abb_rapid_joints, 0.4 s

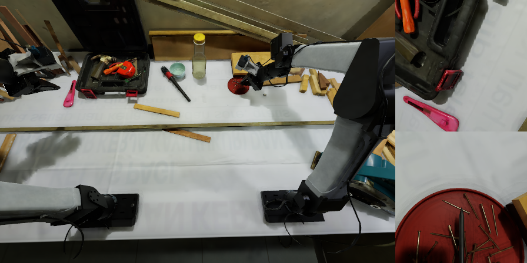R joints 1 131 93 -31 -28 -61, 504 -215 34, 31 48 -82, 91 -41 10, 3. L joints 30 99 90 -61 20 96, 369 459 204, 45 -13 -88, -84 -38 -38, 35. Camera 63 10 539, 36 -1 -93, -2 -100 0
T_ROB_R: MoveAbsJ [1.5,130.6,92.9,-30.6,-28.4,-60.7], vmax, fine, tool0;
T_ROB_R: g_MoveTo 2.8;
T_ROB_L: MoveAbsJ [30.4,99.0,89.9,-60.6,20.2,95.7], vmax, fine, tool0;
T_ROB_L: g_MoveTo 35.3;

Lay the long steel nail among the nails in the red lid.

T_ROB_R: MoveAbsJ [1.4,131.1,92.4,-30.2,-28.2,-60.9], vmax, fine, tool0;
T_ROB_R: g_MoveTo 0.0;
T_ROB_L: g_MoveTo 36.0;
